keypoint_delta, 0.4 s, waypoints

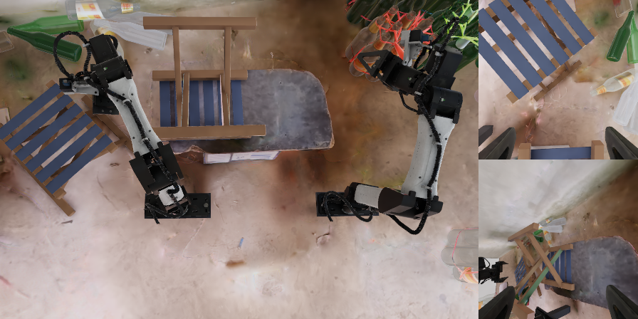R 424 920 453, -59 53 62, 69 72 4, 92. L -292 1078 398, -46 89 5, -9 -10 99, 88. Camera 1290, 9 98 20, 100 -9 0

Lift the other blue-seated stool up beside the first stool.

R500500500504504500497497500 L360592506455505400578490440
